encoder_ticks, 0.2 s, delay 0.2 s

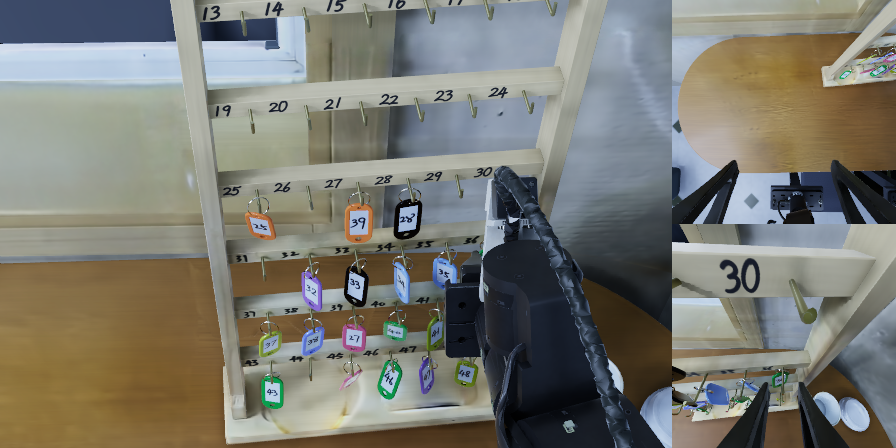R joints 16 91 75 -9 15 4, 482 -136 281, 91 -1 -41, 1 -100 5, 30. L joints 14 77 99 -84 6 12, 272 278 321, 48 1 -88, 1 -100 -1, 93. Camera -4 4 949, 62 -1 -78, 0 -100 1
2232,3081,2896,1942,2221,2093,30,2205,2920,3170,1092,2115,2184,93

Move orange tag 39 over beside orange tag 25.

2256,3006,2805,1996,2240,2095,31,2205,2920,3170,1092,2115,2184,93
